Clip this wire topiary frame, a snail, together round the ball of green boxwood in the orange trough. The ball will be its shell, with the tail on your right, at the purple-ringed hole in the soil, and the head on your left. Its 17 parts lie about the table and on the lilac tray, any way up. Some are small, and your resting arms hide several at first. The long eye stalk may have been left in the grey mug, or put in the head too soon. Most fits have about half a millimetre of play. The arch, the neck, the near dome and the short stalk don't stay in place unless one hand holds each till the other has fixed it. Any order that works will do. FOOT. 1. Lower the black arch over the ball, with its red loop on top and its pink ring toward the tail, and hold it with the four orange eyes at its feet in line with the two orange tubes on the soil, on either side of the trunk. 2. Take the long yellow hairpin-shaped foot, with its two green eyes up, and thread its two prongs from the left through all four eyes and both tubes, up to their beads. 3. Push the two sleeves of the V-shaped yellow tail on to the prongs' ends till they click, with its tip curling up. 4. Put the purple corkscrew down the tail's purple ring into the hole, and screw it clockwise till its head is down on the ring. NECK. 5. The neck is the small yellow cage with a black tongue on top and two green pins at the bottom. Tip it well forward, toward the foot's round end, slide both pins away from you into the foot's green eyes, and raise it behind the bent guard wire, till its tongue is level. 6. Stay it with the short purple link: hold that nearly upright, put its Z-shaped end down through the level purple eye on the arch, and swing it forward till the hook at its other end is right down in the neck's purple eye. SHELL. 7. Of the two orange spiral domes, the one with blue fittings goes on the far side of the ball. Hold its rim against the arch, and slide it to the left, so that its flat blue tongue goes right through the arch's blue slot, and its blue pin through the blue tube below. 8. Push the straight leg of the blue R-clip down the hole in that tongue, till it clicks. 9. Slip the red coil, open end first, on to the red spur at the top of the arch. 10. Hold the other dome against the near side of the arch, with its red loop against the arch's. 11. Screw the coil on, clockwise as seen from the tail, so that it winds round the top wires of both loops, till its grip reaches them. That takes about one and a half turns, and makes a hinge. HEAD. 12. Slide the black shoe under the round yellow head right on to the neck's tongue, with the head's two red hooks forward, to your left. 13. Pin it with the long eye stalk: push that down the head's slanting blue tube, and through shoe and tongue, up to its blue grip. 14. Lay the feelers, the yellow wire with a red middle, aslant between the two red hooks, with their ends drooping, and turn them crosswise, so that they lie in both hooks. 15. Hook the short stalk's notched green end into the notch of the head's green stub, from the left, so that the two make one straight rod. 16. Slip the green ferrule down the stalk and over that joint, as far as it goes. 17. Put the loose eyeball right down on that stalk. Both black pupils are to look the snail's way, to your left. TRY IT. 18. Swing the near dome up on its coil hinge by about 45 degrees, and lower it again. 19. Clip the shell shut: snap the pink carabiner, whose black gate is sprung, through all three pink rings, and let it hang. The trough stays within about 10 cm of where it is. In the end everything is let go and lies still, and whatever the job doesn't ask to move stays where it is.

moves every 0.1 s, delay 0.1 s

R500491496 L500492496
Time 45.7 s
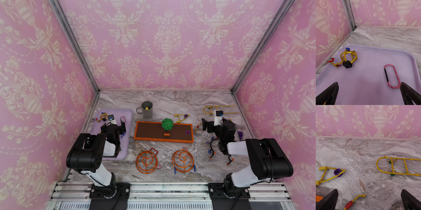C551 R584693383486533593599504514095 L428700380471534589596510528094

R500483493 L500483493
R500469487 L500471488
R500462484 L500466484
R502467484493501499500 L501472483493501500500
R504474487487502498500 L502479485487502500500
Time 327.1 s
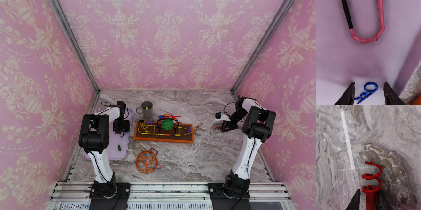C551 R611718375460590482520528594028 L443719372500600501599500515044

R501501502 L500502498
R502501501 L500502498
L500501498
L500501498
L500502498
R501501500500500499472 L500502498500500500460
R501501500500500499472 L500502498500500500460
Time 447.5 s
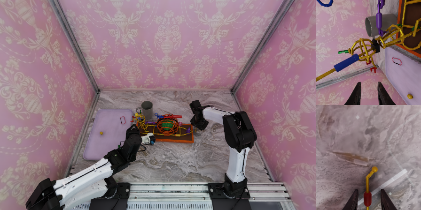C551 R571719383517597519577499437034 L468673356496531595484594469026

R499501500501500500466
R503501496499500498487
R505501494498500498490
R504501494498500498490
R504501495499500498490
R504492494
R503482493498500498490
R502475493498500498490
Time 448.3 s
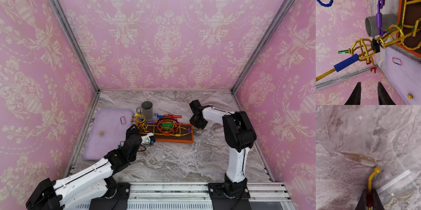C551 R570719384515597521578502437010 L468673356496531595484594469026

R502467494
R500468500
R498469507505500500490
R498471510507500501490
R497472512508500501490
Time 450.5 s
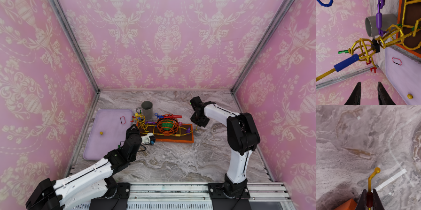C551 R570710382517597520578499438010 L468673356496531595484594469026

R479459479496467508490 L551519489490530503500
R473441473497458511490 L566523482488540503500
R471429468499452514490 L574523472487547502500
R470429462500449514490 L576521465487550501500
R472436454500448513490 L582508468488550494500
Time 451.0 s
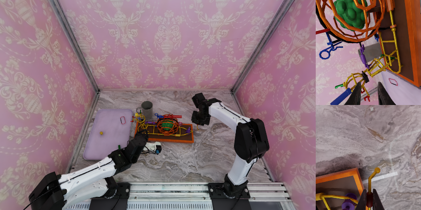C551 R565698376504598519595502468010 L483680352523542588470589465026

R474441448500447513490 L588496474488548487500
R475450447502446512490 L593479485488546478500
R475457448504446512490 L593467490489544472500
R472476453506446511490 L578465493491539472500
R470491459507445511490 L564466491492536474500
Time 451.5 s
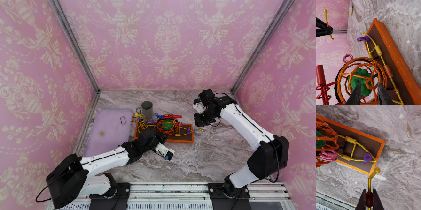C551 R557676361481597517595514528010 L513684346568550554462586467026

R470506463508446510490 L540474488495526481500
R470514465508446510490 L523480488497517487500
R471512470510451511490 L511486488498510492500
R473507475511456512490 L507491492498506495500
R480499485510470512490 L505494495498504497500
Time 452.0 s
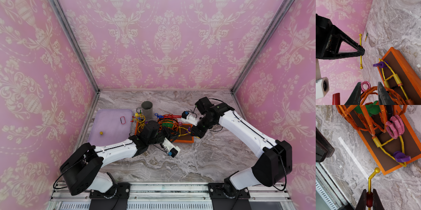C551 R547680346467594502554517582010 L528677345588537529471591471026

R486494492507481510490 L504495496499504497500
R490492496505490509490 L503496497499503498500
R492492496503494508490 L502497499
R493493495502496507490
R494493495501497507490
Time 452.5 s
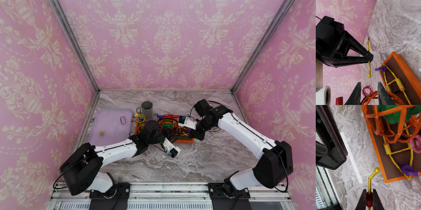C551 R544681345463593502537513592010 L529675344590535525473592471026

R495494495500498506490 L499503501
R496496497500499504490 L498503501
R498499498 L499503501
L499502500
L499502500
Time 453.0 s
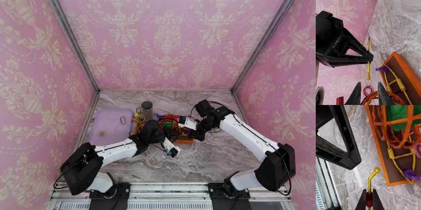C551 R543679343457590501533514593010 L529675344590534525473592471026

L499502500
L499502500
L507504500501500500495
L513505501501499500495
L517505502
L517499502503499498500
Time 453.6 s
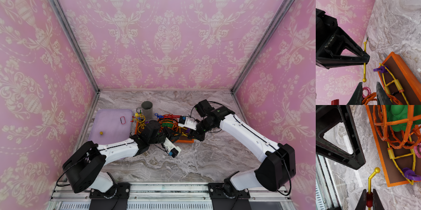C551 R543679343457590501533515593010 L530677344590536525472591470022

L512493503504499497500
L510493504504498497500
L510494504504498498500
L512496504503499498500
L512497504503499498500
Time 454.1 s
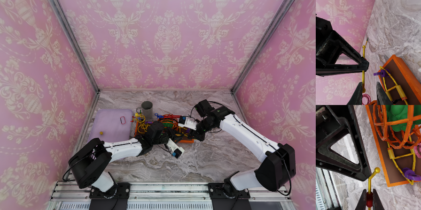C551 R543679343457590501533515593010 L535679344590536525472592471022

L512497505503498498500
L510496503503498498500
L507494502502499498500
L504494502502499498500
L504494502
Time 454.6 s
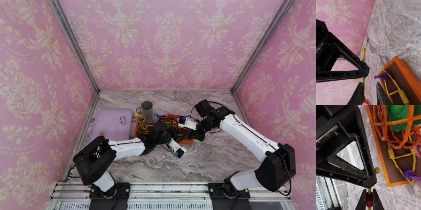C551 R543679343457590501533515593010 L537680345590535526472592472022

L503495502
L503495502
L503496501
L502497500
hold
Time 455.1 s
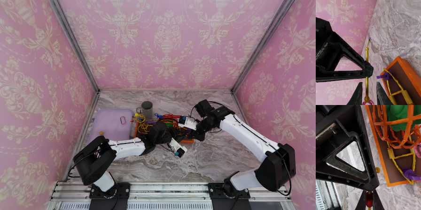C551 R543679343457590501533515593010 L538678346590533527474593473022

hold
L500500500500500500479
L500500500500500500479
L500500500500500500494
hold
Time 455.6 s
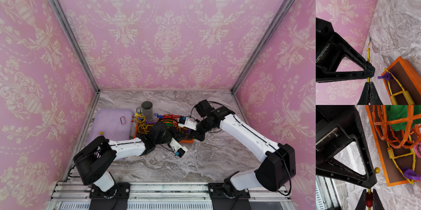C551 R543679343457590501533514593010 L538678346590533527474593473003

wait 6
R499500500500500500514 L500501499
R499500500500500500514 L501501499
R508489502499501500512 L501500499
R516477503499502499500 L500501499
R526480521498509496500 L485499500497498502498
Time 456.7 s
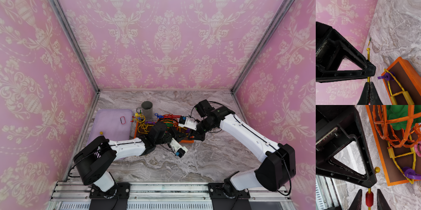C551 R544678343458591501534515593023 L538678345590533527474593473003

R533490538498515494500 L470496501493495504498
R540508547495519491505 L448495496488493506498
R544521550492521489505 L432495491485491508498
R548522548492521489500 L425504482479489508498
R550520547494522490500 L425515476474487508498
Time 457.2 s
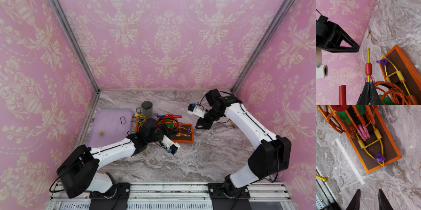C551 R556676358464593507553514584027 L526673347587537533475591466003

R554519543495522490500 L425521480469481505498
R556521541495522491500 L426522486466475502498
R559523537494521491506 L430518495465470499498
R561524534493521491506 L434516500465467496498
R562525529493521491505 L439514500466466493498
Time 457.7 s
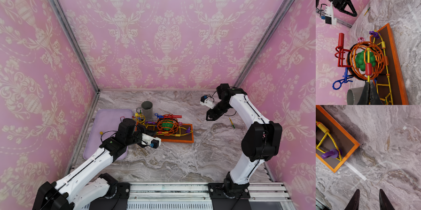C551 R580684377478597510579511561031 L494671347573549548493575434003

R563526525493521491500 L442507500469464490498
R565527518493521492500 L445500496474463487498
R566528516492520492500 L446497494476462486498
R567530511492520493500 L448499491477461484498
R567531508492520493500 L450499490478461483498
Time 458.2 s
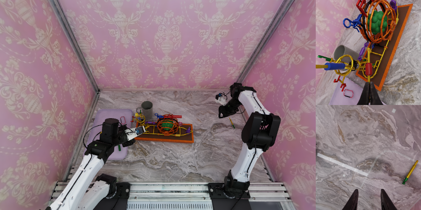C551 R606693386490599508593507535034 L471671349553558561539548421003

R566533502492519493500 L457498501479464479498
R566533500493519493500 L464495513480466476498
R550535500494514495500 L480493533484477475498
R533537500495509496500 L495495546488488474498
R516528501497504497500 L508502542494496479498
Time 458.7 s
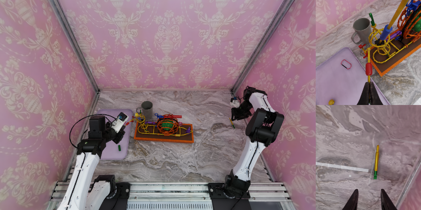C551 R631704386498600502599502511034 L455670355538563567579516441003

R506519502 L515503534500500484498
R502513500 L518503520505501490498
R501511499 L518507512506502493498
R500511498497500500500 L513509505504502496498
R500511497496500500500 L506505502502501498498
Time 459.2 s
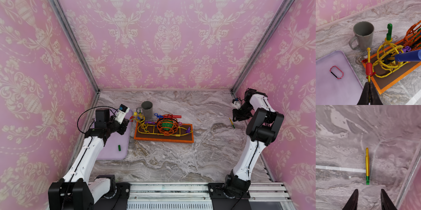C551 R634707387500600503600500509034 L459675367545561565582499443003

R499511497497500500500 L503499502503501499498
R499509498 L502499500
R499504499 L502501499
L502502498
L502502498
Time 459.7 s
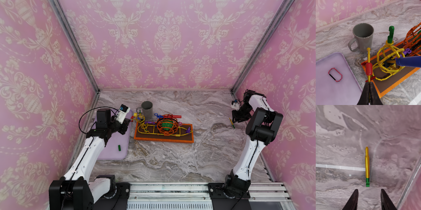C551 R634710386500600500600500508034 L460675368546559566582499443003

L502501498
L501499499
L501499499
L501499498
L501499499
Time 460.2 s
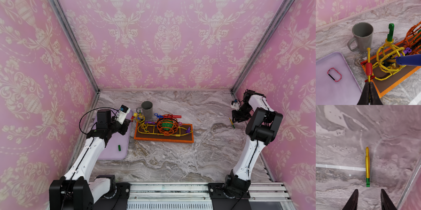C551 R634710386500600500600500509034 L460676367546559566582499443003

hold
hold
hold
hold
R498506500494500500495 L498501501500500499498
R496513501489499500495 L496503503500501498498
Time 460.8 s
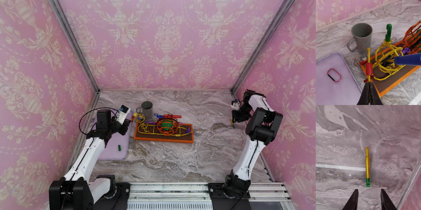C551 R634710387500600500600500509033 L460676367547559566582499442003

R496512499490499500500 L496503503
R495513494488499500495 L496505503
R497509490487500500495 L497506502498501499498
R500507494489501499500 L497507502498501498498
R499507492489501499500 L496506503
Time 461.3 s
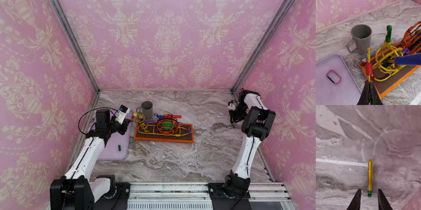C551 R633716389501599490599500510026 L460676368549557565581498441003

R498507489490500500500 L497505502
R499505491492500500500 L498504502
R499505491493500500500 L498503501
R499506492493500500500 L498504501
R499504493494500500500 L498504501
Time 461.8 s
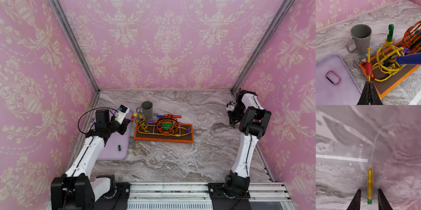C551 R633719388501598482600500510026 L460676368551557565580497440003

R499502494496500500500 L498504501
R499502494496500501500 L498502501
R499502494497500501500 L499501500
R499502494497500501500
R499502494497500501500
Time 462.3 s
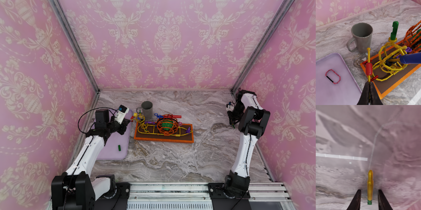C551 R633719388502598480600500510026 L459677368550558565580496441003

R499502494497500501500
R499502494497500501500
R499502494
R499502495
R499502496
R499502497
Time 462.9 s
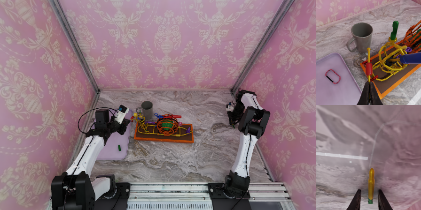C551 R632719388501598479599501510026 L459677368550558565580496441003

R499502498
R499502497
R499502498
R499502498
R499501498
R499501499
R500501499
R500501499
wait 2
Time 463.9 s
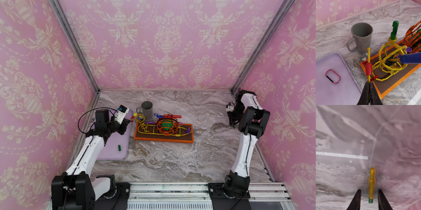C551 R632719387501598478599501510026 L459677368550558564580496441003

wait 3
R503503499 L501502500
R505504499 L502505499500501500498
R505504499 L502507499
R504504500 L502507501501500500498
R504504500 L503504501501493500498
R504504500 L504501501501487500498
R503504500 L503500501500481500498
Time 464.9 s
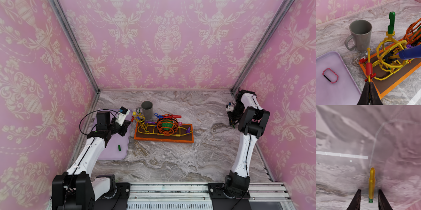C551 R632719387501597478599501510026 L460680367550557565581496441003

R503504500 L498500502498477499498
R503504500 L495502503497474499498
R503504500 L494504503496473499498
R503504500 L494504503496472499498
R503504500 L494505502496472499498
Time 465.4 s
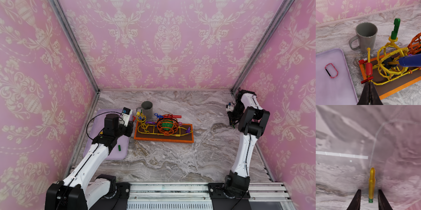C551 R632719387501597477599501510026 L464678367537557573590496457003

R503504500 L493505501497473499498
R503504500 L493505501497474498498
R503504500 L492505500497480499498
R504504500 L492505501497486499498
R503504500 L492505501497491500498
